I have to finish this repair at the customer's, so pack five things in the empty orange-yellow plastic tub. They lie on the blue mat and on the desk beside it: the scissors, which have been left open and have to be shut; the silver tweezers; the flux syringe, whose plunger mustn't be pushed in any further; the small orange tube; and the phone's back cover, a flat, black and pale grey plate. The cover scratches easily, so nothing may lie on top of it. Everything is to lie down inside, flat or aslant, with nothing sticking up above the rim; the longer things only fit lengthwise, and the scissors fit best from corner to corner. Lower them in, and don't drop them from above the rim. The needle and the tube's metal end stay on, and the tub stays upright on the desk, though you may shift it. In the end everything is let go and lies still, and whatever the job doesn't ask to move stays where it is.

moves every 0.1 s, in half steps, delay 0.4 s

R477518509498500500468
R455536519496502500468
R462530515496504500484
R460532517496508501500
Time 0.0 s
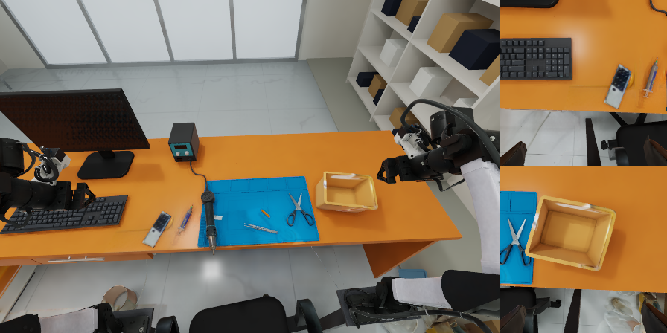C549 R602627350496590544600500509092 L381625327496589546600500508092

R455538523496508500500
R451542522496508500500
R449546522494510499500
R446544526496510500500
R449540524496510500500
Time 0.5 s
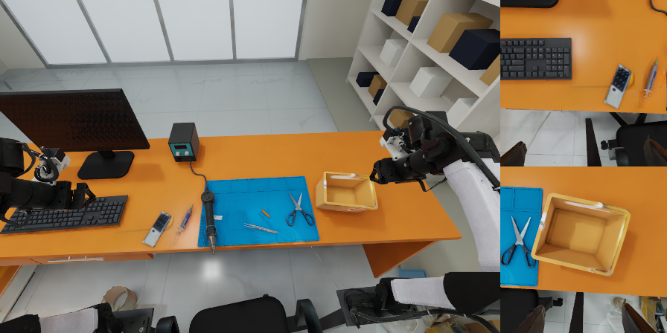C549 R594634354495591542599500511060 L381625327496589546600500508092

R449544524494510499500
R446546526496512500500
R449542522496510500500
R449546522496510500500
R444546525496510500500
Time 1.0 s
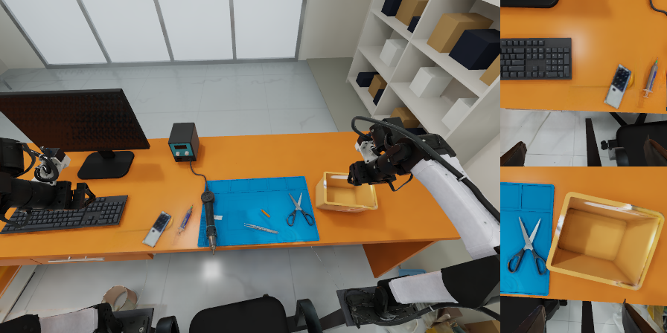C549 R582643358496593537599500510060 L381625327496589546600500508092

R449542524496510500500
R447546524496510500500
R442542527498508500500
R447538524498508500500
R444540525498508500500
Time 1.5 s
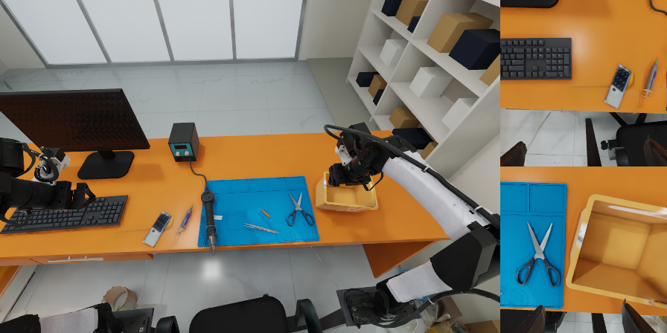C549 R571652362497594534600500509060 L381625327496589546600500508092

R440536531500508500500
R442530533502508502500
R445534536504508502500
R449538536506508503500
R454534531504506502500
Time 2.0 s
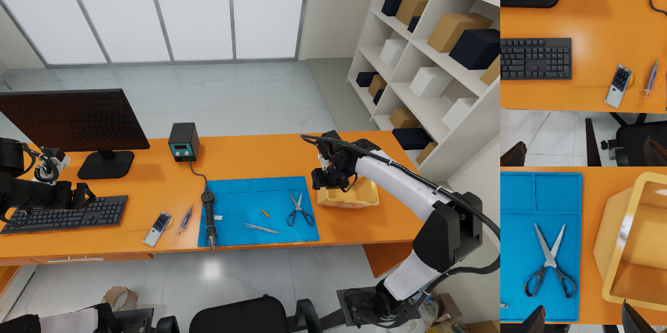C549 R560665366500596527600498507060 L381625327496589546600500508092

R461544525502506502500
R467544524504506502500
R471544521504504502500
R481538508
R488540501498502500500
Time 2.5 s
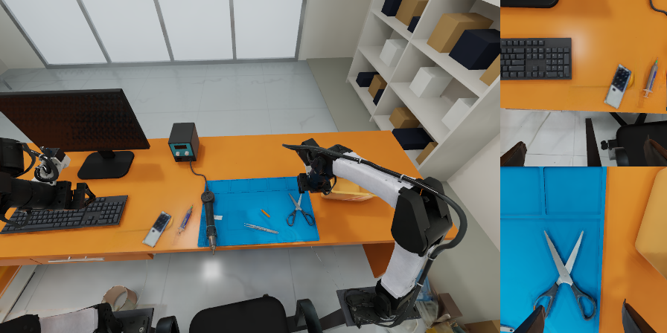C549 R552677370501597524600498505060 L381625327496589546600500508092

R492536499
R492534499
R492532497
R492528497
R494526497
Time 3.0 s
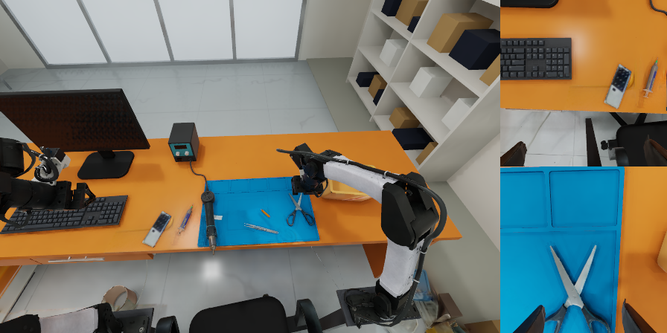C549 R549684373499597525600500504060 L381625327496589546600500508092

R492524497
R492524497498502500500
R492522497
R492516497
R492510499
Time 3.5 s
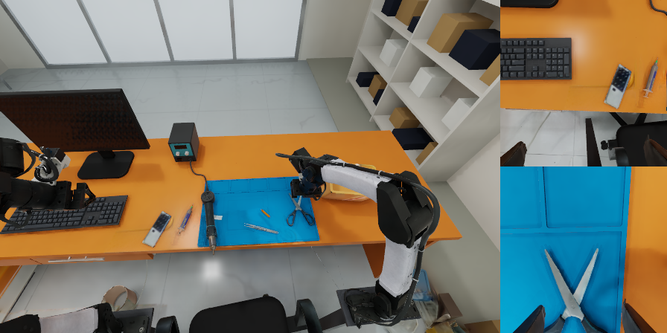C549 R549689372500597525600499504060 L381625327496589546600500508092

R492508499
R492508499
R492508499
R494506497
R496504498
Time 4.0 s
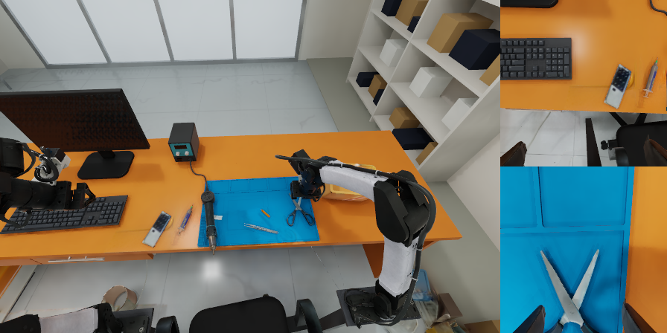C549 R549691372500597524600499503060 L381625327496589546600500508092

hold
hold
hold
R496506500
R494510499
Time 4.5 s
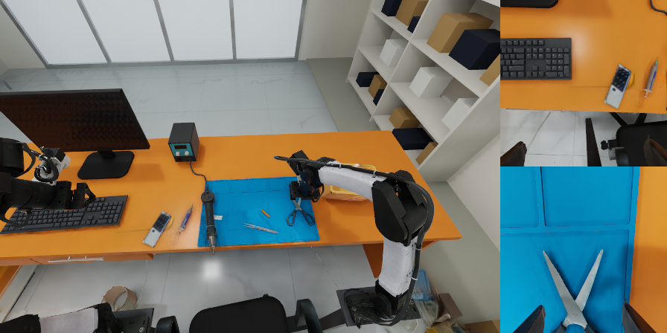C549 R548692372500597524600499503060 L381625327496589546600500508092

R494512499
R494512499
R496512500500498500500
R496512500
R498514500
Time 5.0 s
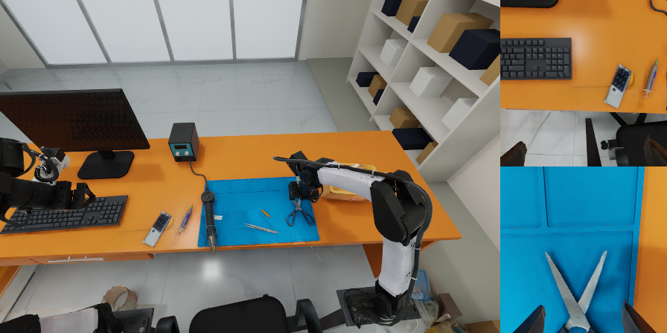C549 R547693372500597524600500503060 L381625327496589546600500508092

R496514500
R498512498
R498514498
R498514500
R500514500
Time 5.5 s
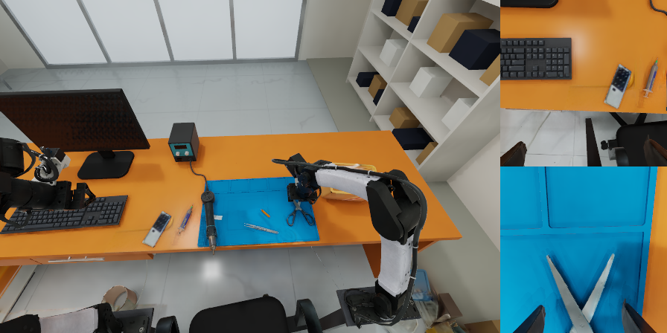C549 R546695372499597524600500503060 L381625327496589546600500508092

R500514498
R500514498
R500512498
R500500500
R500500500500500500500
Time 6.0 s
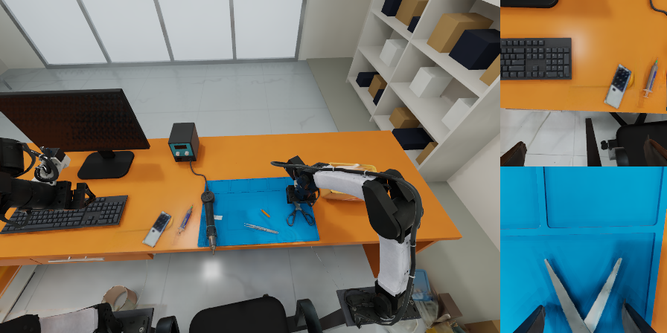C549 R546699372499597524600500503060 L381625327496589546600500508092

hold
hold
R500500500500500500460
R500500500500500500460
R502500500500500500461
R502500500500500500479
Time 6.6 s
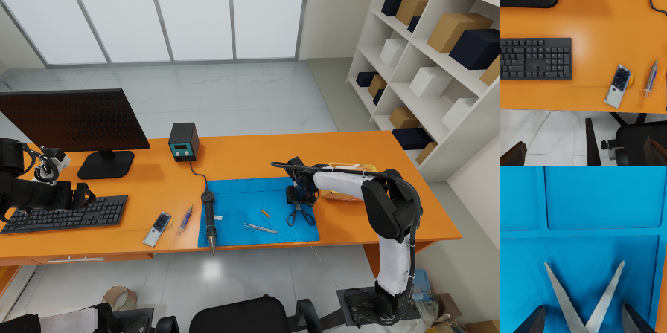C549 R545699372499597525600500503060 L381625327496589546600500508092

R502500500500500500488
R502500500500500500488
R502500500500500500488
R497466508504500502490
R492434515509500505490
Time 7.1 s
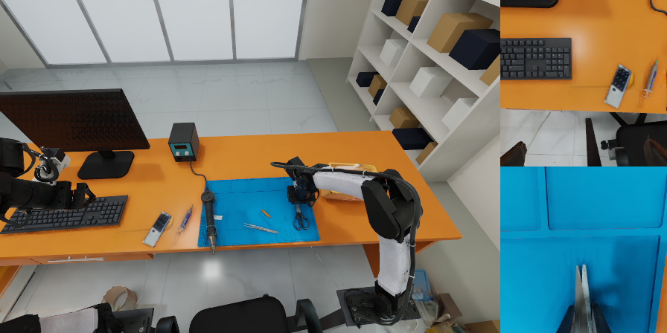C549 R545699372499597525600500504013 L381625327496589546600500508092

R494396515509512505490
R496360520513524508490
R508336535523538513490
R523336541527546513490
R550356538523552509490
R570374539521556507490
R587384545523560507490
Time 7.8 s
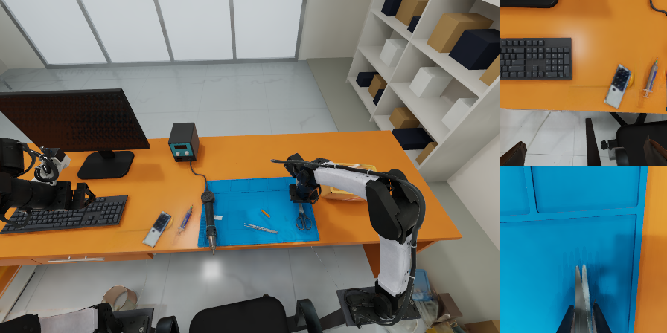C549 R547689370503598520600498495013 L381625327496589546600500508092

R591384547527560507490
R587388545527556507490
R585396543528552505490
R568412535524540505490
R572420533524540503490
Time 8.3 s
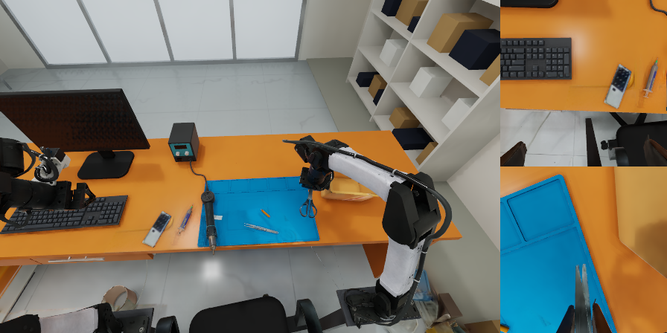C549 R559673373511597522593498464013 L381625327496589546600500508092

R581422532524542501490
R573424529522538501490
R581428530524538501490
R585434533524540499490
R577440528522536499490
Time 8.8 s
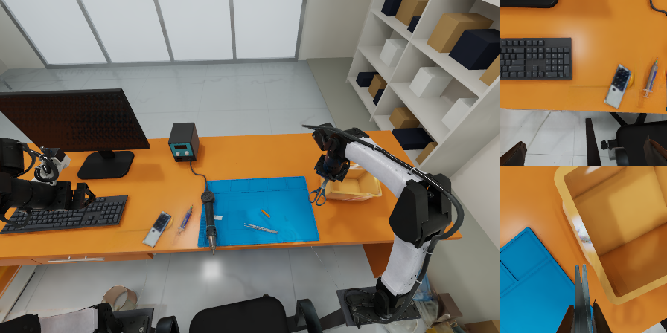C549 R572666378516596524582500442013 L381625327496589546600500508092

R581440530522538499490
R585448527521540496490
R579452526519536496490
R583462526517540496490
R587468529515542494490
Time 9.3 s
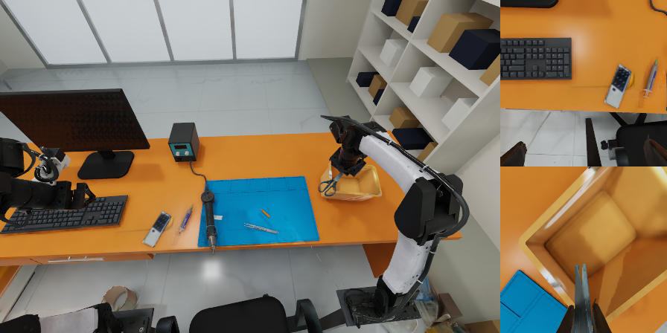C549 R586662382523594525566503425013 L381625327496589546600500508092

R579474526513538494490
R576484521511534493490
R566488520511528493490
R562490520511526495490
R552488520513522496490
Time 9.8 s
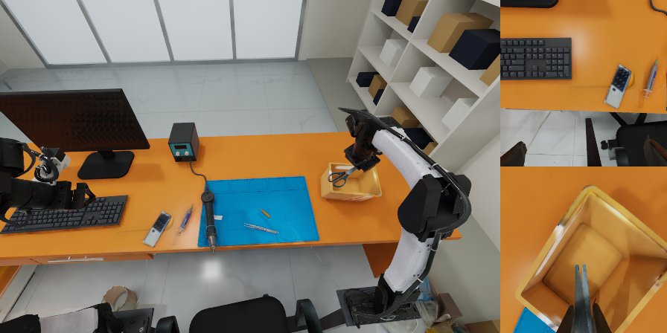C549 R600659385530592524547508412013 L381625327496589546600500508092

R536480519513516496490
R526474515511510495490
R521474513509506495490
R519474512509506495490
R519474512509506495490
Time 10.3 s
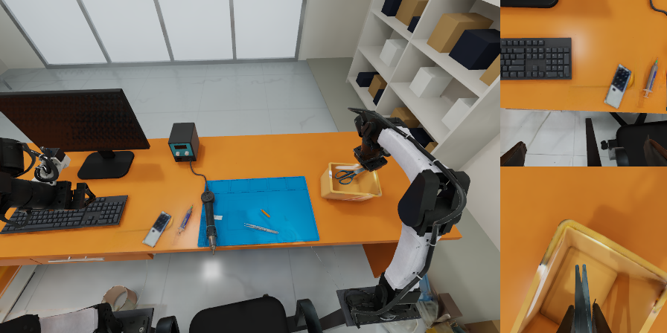C549 R609662387535591520533508406013 L381625327496589546600500508092

R519474512510506497490
R517478510508504497490
R511484505
R503498504
R502510502
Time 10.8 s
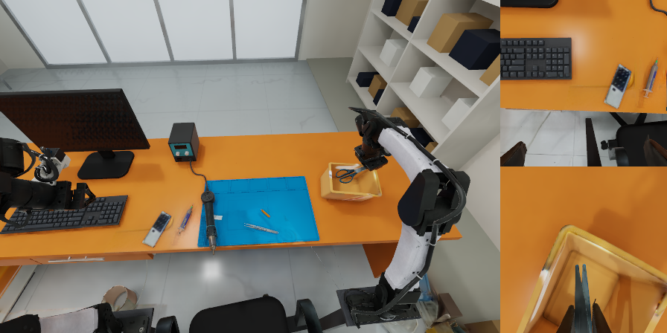C549 R610661388536591521531510405013 L381625327496589546600500508092

R500518496
R499528488
R500530484494500501490
R500530484494500501490
R500530484
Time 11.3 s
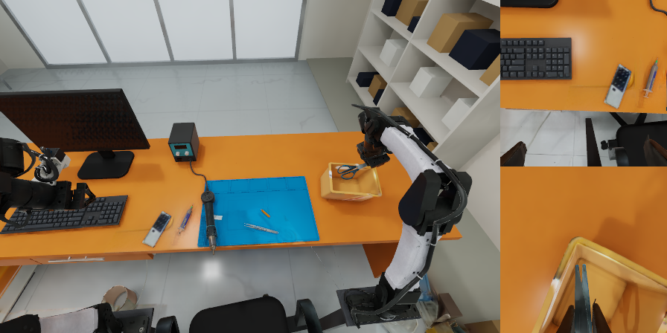C549 R612660391538589525530514406013 L381625327496589546600500508092

R500526484
R498520484
R498514484
R498514484
R498514484
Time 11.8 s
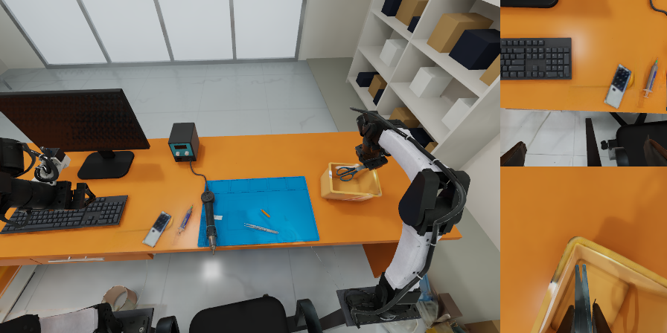C549 R612664391538589525530513406013 L381625327496589546600500508092

R500514484
R499506490
R499498494
R499494496
R498494498
R498492500
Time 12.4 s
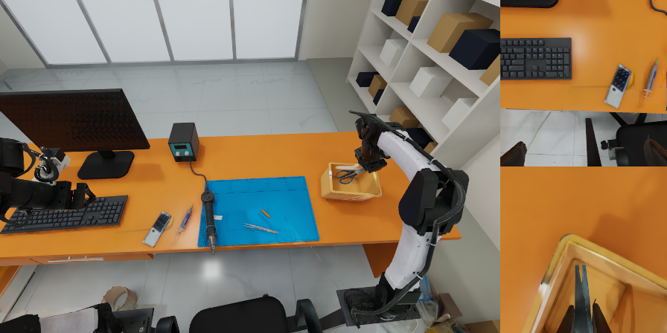C549 R612666389538590522530511405013 L381625327496589546600500508092

R498492500
R498496500
hold
hold
hold
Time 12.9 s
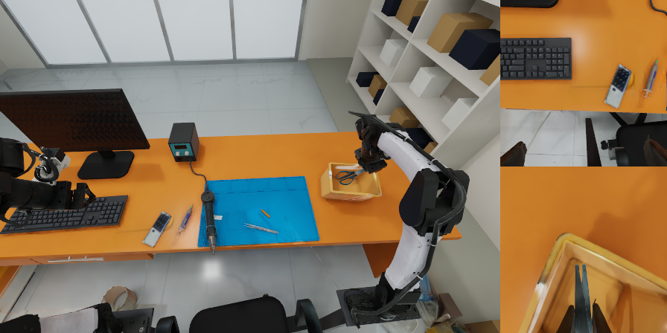C549 R612666389538590522530511405013 L381625327496589546600500508092

R503514504500494500490
R507526509502490500490
R501546508498492500490
R491560507496492500490
R483572510496494500490
R477582507492494499490
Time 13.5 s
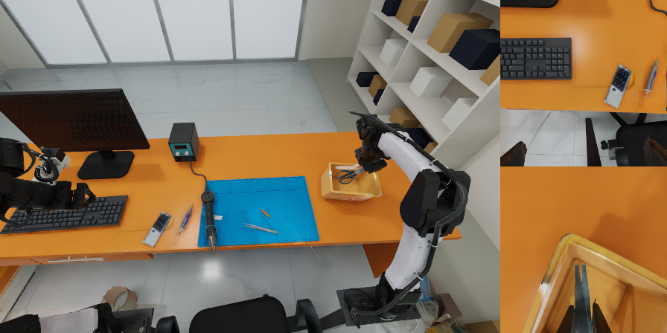C549 R612667390537589525530514406013 L381625327496589546600500508092

R479570504490494501490
R478574501488494501490
R475574503488494499490
R473574503488496499490
R476568501488496499490
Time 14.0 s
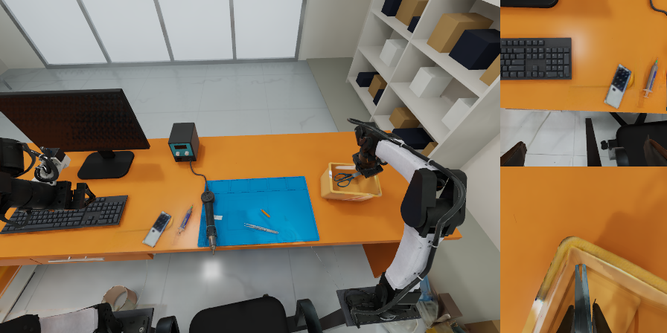C549 R613676392537589528531517406013 L381625327496589546600500508092

R480560502490496499490
R482554502490498499490
R480554500490498499490
R480554500490496499490
R480552500490496499490
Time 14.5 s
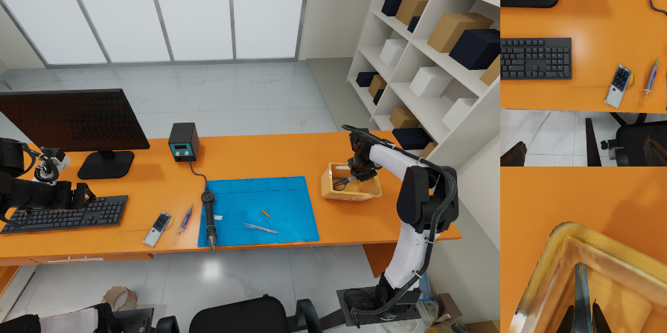C549 R611683393536589528532517407013 L381625327496589546600500508092

R482550498490496499490
R482548498490496499490
R482544496490496499490
R483542494490496499490
R483540494490498499490
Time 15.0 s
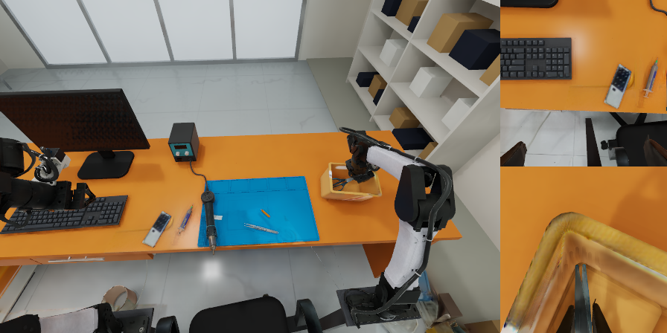C549 R610686394536589528532517407013 L381625327496589546600500508092

R483538494490498499490
R484536496490496499490
R484536496490496499490
R488530497492498497490
R494514499
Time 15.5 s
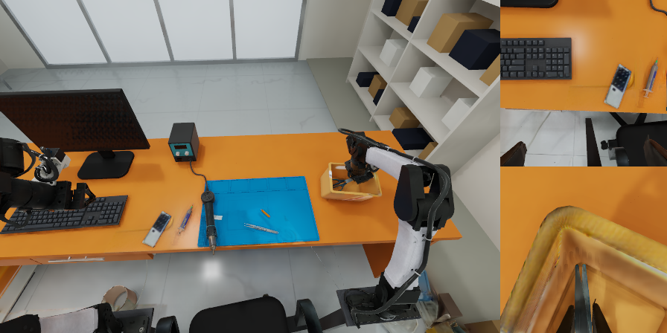C549 R610687394536589528531517407013 L381625327496589546600500508092

hold
hold
R504498500
hold
hold
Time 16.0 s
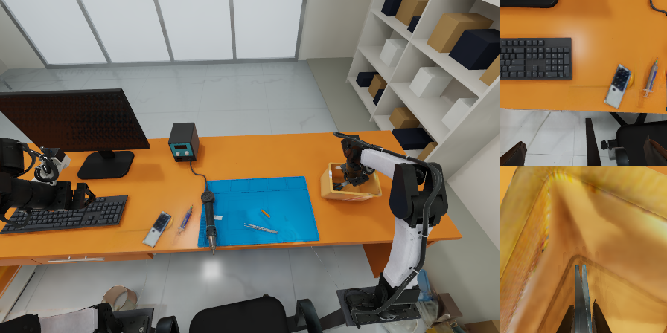C549 R607692393536590525533513406013 L381625327496589546600500508092

hold
hold
hold
R500498502500498502514
R500498502500498502512
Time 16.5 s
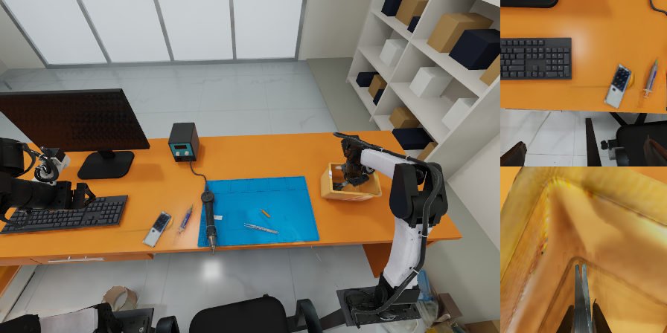C549 R608692393537590525533512406013 L381625327496589546600500508092

R498498502500498500509
hold
hold
hold
R500462498506500501500
R503426494512500499500
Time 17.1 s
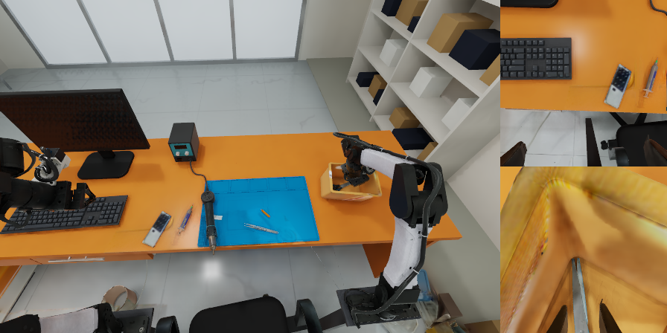C549 R608692393537590525533512406024 L381625327496589546600500508092

R504380482514500500500
R503338474516500500500
R488336468516494500500
R474352469516490502500
R452404466508474501500
R441444471506460501500
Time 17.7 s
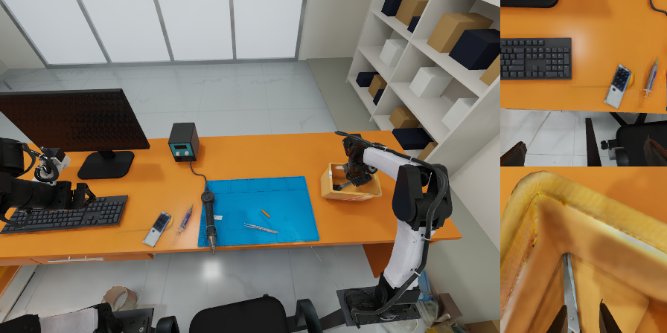C549 R608683387537590521533508406024 L381625327496589546600500508092

R433470468500450502500
R431488455494446501500
R430494459496444501510
R430494463498442502510
R430492463498442502506
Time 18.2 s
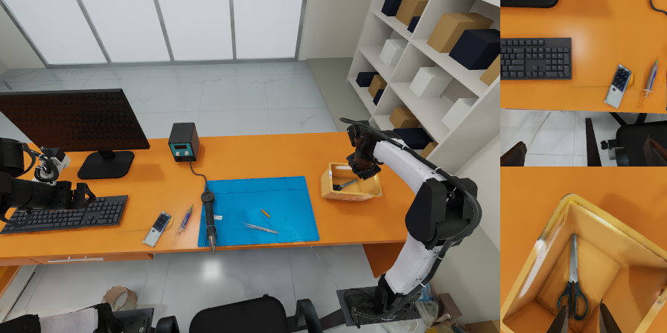C549 R601665382534589529545512411024 L381625327496589546600500508092

R430492463498440502500
R428494463498440502500
R430494463498442502500
R430494463500442502500
R430494463500442502500
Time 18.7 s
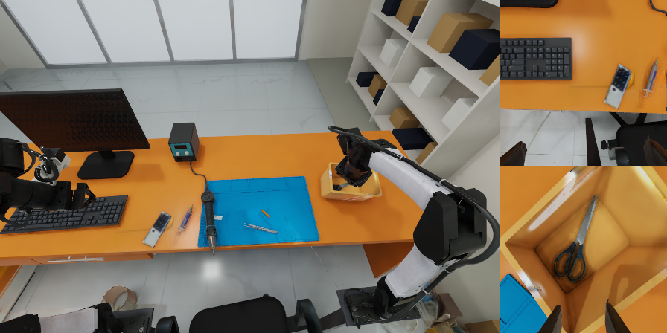C549 R588666376523591535572508431033 L381625327496589546600500508092

R430494461500440502500
R428496461500440502500
R428496461500440502500
R428496461500442502500
R430496461500442502500
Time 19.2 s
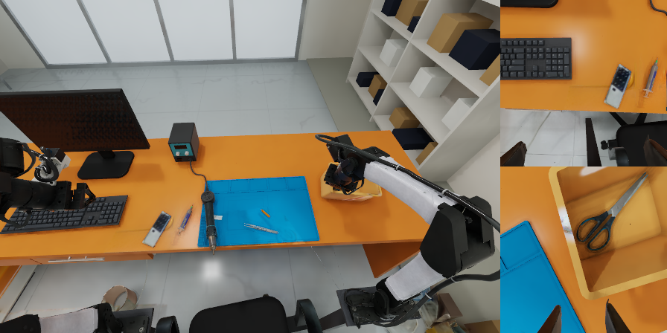C549 R573666369509592539593506465033 L381625327496589546600500508092

R430496461500442502500
R430498459502440502500
R430500459501440504500
R431504457500440502500
R430504459500440502500
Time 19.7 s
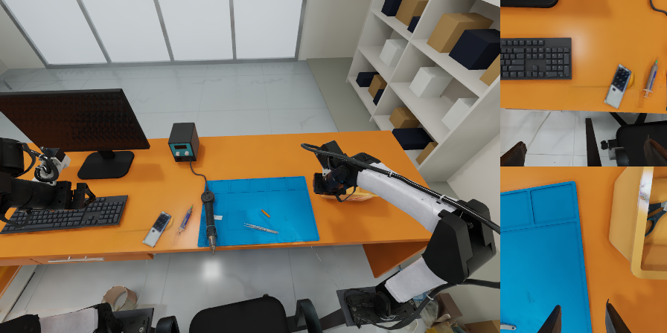C549 R560667364497593538600504496033 L381625327496589546600500508092

R430510459500440502500
R432516461500440502500
R432526461498440500500
R434534460496440500500
R435538458496440500500
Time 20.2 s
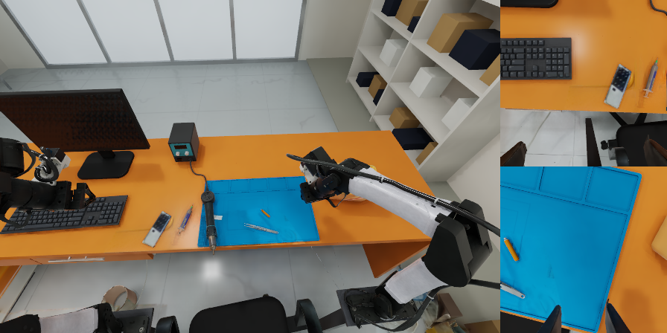C549 R545668358484593534593503535033 L381625327496589546600500508092

R435538458496440500500
R437540458496440500500
R437542458498440500500
R436536462498440500500
R436534460498440502500
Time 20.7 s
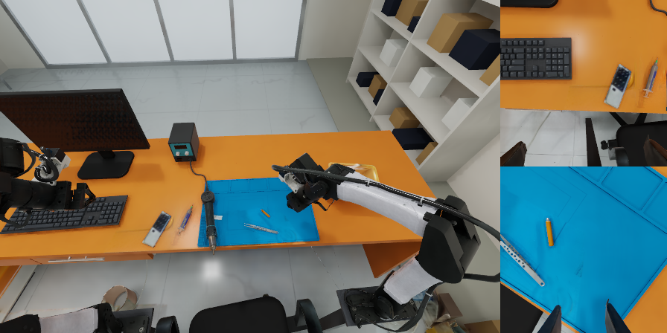C549 R532672352474593527575502566033 L381625327496589546600500508092

R440536466500442502500
R442526477501446506500
R452516482503454508500
R463514489501466510500
R471512492501476510500
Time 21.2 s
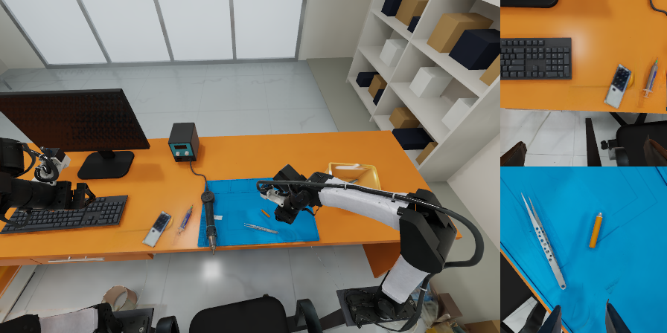C549 R522682345471595515547501588033 L381625327496589546600500508092

R479516491499482508500
R483516490497486506500
R488518486497486506500
R490520485496488503500
R492524483496488503500
